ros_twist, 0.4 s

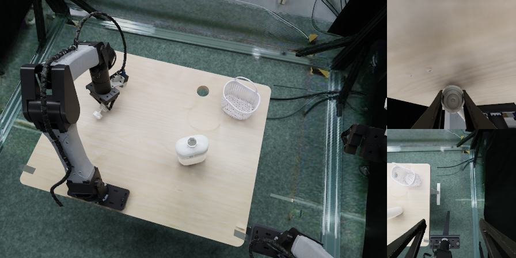R 276 -353 319, 46 -1 -89, 2 -100 2, 93. L 306 408 25, -30 10 -95, -35 -94 1, 34. Camera 31 -9 833, 31 8 -95, 26 -97 0

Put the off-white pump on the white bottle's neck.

right_twist: {linear: {x: 0.000, y: 0.000, z: 0.000}, angular: {x: 0.00, y: 0.00, z: 0.00}}
right_gripper: {position: 0.093}
left_twist: {linear: {x: 0.000, y: 0.000, z: 0.000}, angular: {x: 0.00, y: 0.00, z: 0.00}}
left_gripper: {position: 0.093}
